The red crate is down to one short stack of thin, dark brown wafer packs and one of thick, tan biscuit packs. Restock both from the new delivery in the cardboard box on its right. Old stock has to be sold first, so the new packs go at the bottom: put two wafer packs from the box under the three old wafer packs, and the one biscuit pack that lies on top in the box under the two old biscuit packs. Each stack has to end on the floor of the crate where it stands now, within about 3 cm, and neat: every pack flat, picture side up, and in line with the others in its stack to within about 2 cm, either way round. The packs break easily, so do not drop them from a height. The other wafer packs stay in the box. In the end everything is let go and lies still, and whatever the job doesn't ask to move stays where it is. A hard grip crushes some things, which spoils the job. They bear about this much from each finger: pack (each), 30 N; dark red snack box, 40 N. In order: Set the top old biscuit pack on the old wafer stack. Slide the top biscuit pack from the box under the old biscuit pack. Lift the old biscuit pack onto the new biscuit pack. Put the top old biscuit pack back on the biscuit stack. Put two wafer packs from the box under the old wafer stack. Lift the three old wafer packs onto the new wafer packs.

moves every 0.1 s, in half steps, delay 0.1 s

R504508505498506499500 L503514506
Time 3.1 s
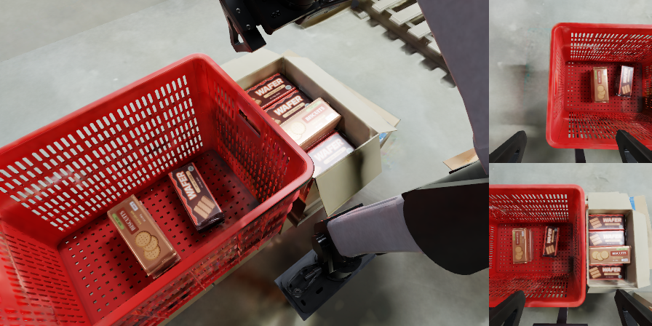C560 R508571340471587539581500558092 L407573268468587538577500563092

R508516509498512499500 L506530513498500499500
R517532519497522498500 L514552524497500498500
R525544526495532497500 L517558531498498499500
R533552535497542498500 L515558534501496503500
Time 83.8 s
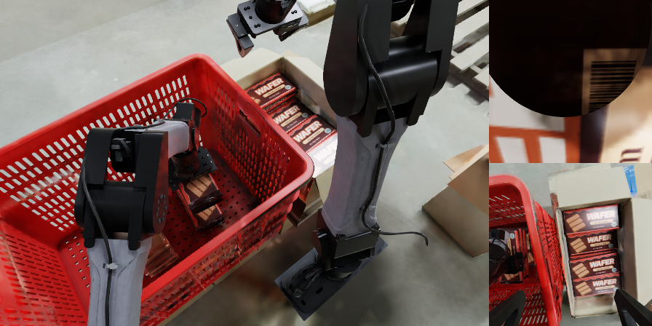C560 R510609379488596524589499546092 L464692343495599513587498550077

L489590491499498506500
L488580493499498506500
L488572493499498506500
L488558493499498506500
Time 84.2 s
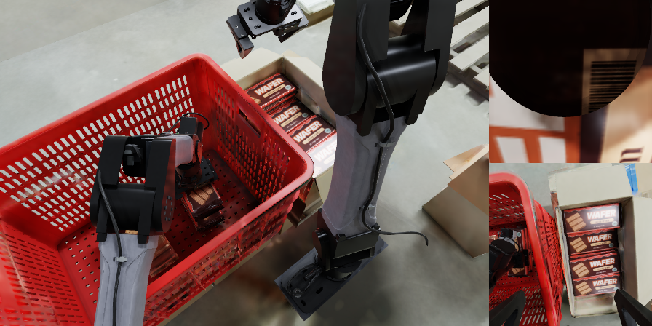C560 R510609379488596524589499546092 L464703342495599513587498549077

L488548493499498506500
L487544490498498508500
L486544488498498508500
L487542486496498507500
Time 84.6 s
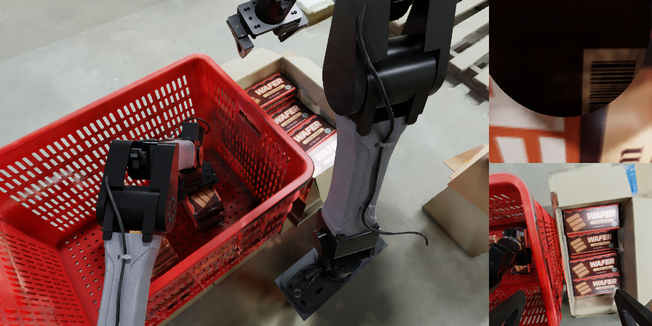C560 R510609379488596524589499546092 L464707344495599514587497549077

L487540483496498507500
L487534483496498507500
L487528483496498507500
L487524483496498507500
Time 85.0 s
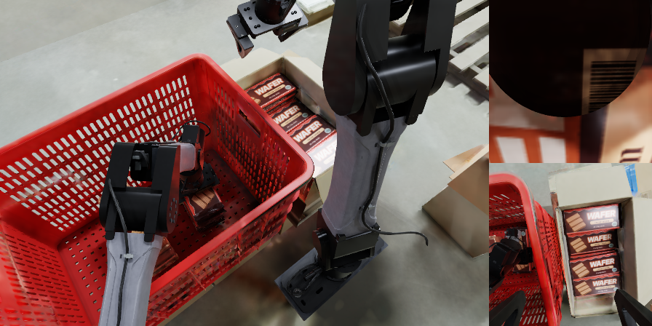C560 R510609379488596524589499546092 L464709344495599514587497549077

L487524483494498506500
L488526481493498508500
L486524480493498508500
L487524479494498506500
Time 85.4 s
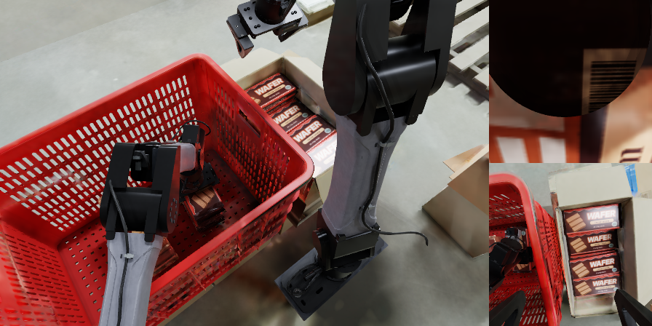C560 R510609379488596524589499546092 L464710344494599515587498550077

L490516481495498504500
L494508487496498502516
L496504491497498501516
L497504489497498501510
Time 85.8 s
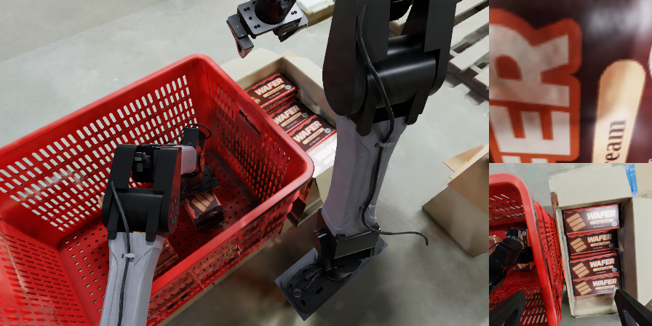C560 R510609379488596524589499546092 L463711343492599514586500550091

L500504488
L500492491
L500478496
L501458498
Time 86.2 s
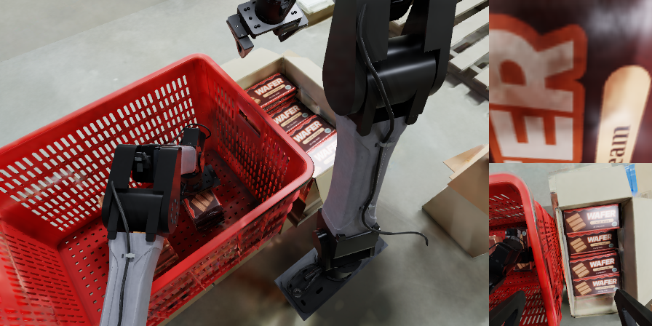C560 R510609379488596524589499546092 L463711343491599514586500551091

L502438501
L502418501
L501400503
L501396505
L503400499
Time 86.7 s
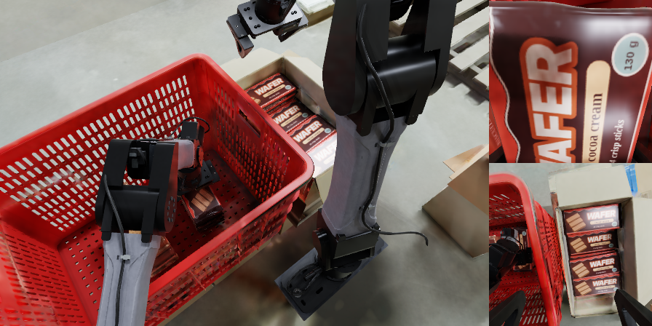C560 R510609379488596524589499546092 L463702344491598515586500551091

L500400491
L499396481492502498500
L499412481492502498500
L492408474494502499500
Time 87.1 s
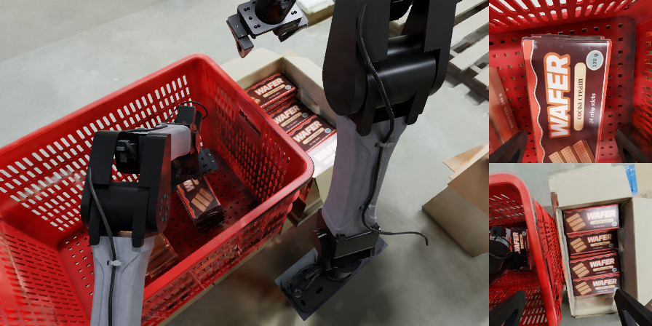C560 R510609379488596524589499546092 L463689345491598516586500551091

L484408463494502499500
L478402450492502498500
L479420468494502499500
L472422464
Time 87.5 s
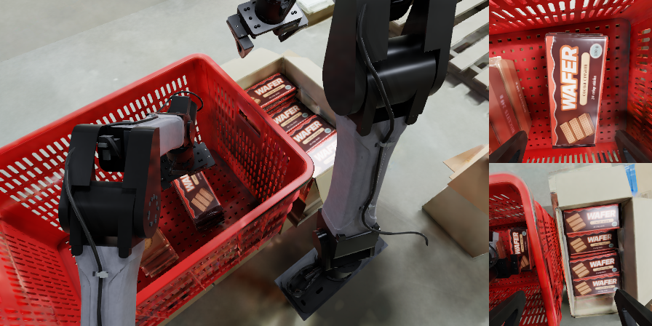C560 R510609379488596524589499546092 L460678341491598515585500552091

L469430453495504497500
L463428435492506498500
L468434454497506498500
L475434463499506497500
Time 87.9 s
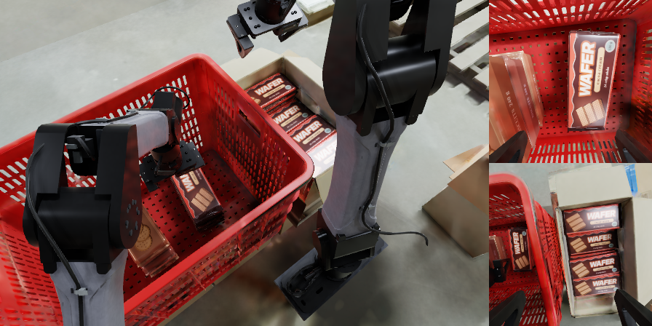C560 R510609379488596524589499546092 L454670335490599514585501553091

L483444465498508496500
L485450462496508495500
L485454466496506495500
L488456468496506495500
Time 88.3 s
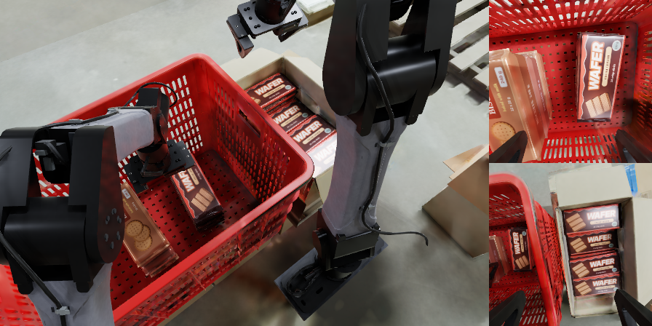C560 R510609379488596524589499546092 L451665332489598514585501553091

L494462471496506495500
L496464470496506495500
L497466473496506495500
L495466472496506495500
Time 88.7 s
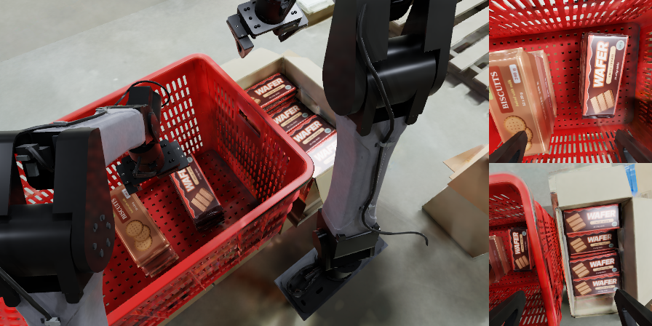C560 R510609379488596524589499546092 L449662330489598514585502552091

L496466475497506494500
L498468476497506494500
L501474478497506494500
L505478482497506494500
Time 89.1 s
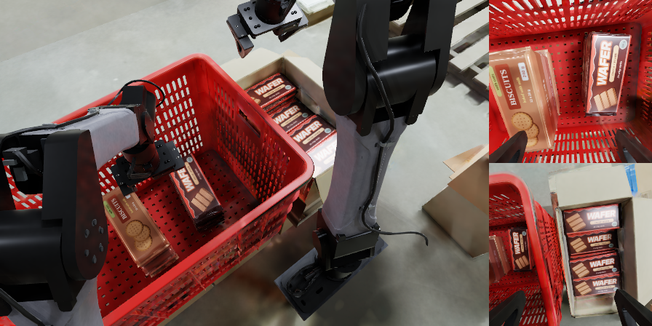C560 R510609379488596524589499546092 L447660329489598514585502552091

L508480482497506494500
L509480484497506494500
L509480484497506494500
L506480490499504495500
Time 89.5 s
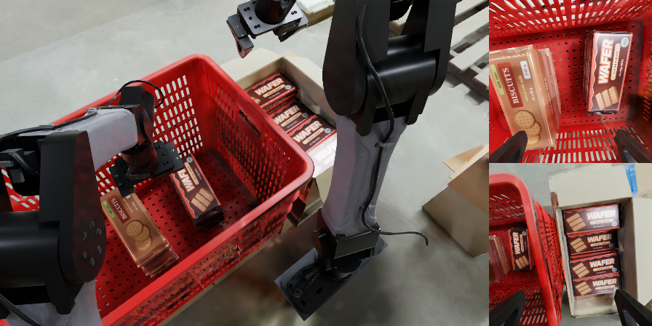C560 R510609379488596524589499546092 L448659327490599514586502551091

L505488491
L502496492
L501504494
L501504498
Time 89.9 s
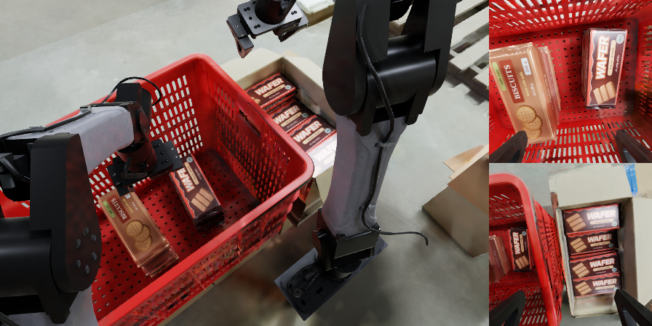C560 R510609379488596524589499546092 L448657326492599513586500550091

hold
hold
hold
hold
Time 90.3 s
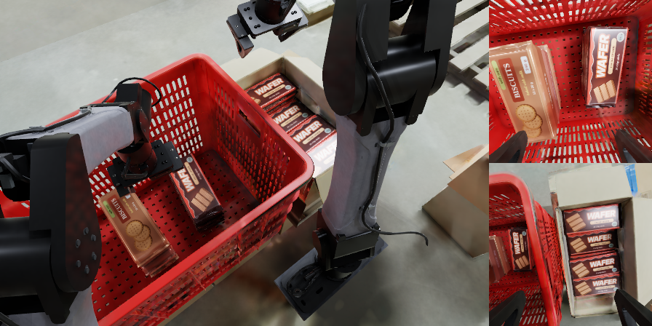C560 R510609379488596524589499546092 L448657326492599513586500550091

hold
hold
hold
hold
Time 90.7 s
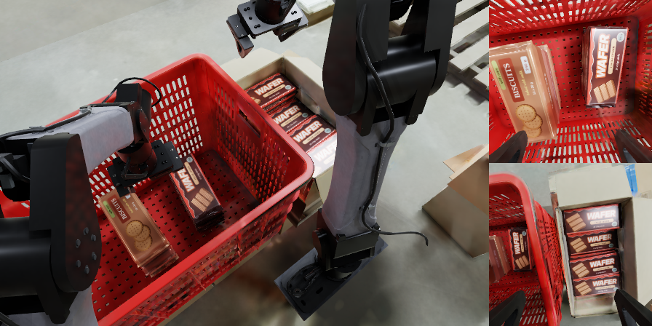C560 R510609379488596524589499546092 L448657326492599513586500550091

hold
hold
hold
hold
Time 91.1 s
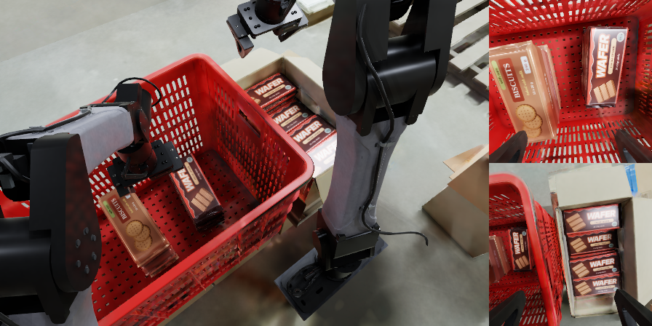C560 R510609379488596524589499546092 L448657326492599513586500550091

done
